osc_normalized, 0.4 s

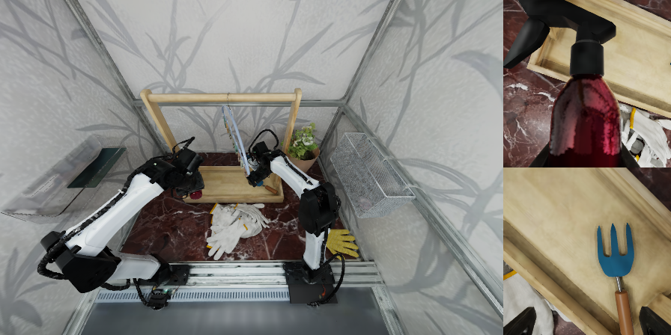R 406 -91 152, 25 25 -94, 69 -72 -1, 88. L 299 179 246, 41 4 -91, 34 -94 11, 42. Camera -48 -58 798, 63 -1 -77, -1 -100 0

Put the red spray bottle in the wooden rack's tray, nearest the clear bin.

[0.000, 0.000, 0.000, 0.000, 0.000, 0.000, -0.91, 0.184, -0.122, -0.209, -0.084, 0.043, 0.084, 1.00]
